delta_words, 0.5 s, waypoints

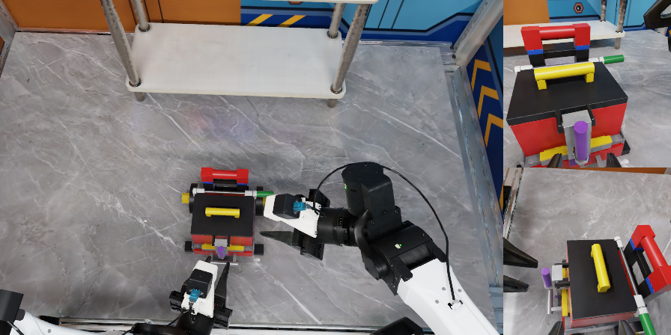R 47 705 239, -85 47 22, 18 -13 97, 39. L -43 771 179, 30 20 93, 95 -1 -30, 31. Camera 890, 2 90 43, 100 -2 0

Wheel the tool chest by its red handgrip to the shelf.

R left 18 up 33 away 39 tipaway 5 cw 4 tipright 19 open 2 L left 38 up 31 near 3 tipaway 2 cw 12 tipright 1 open 1
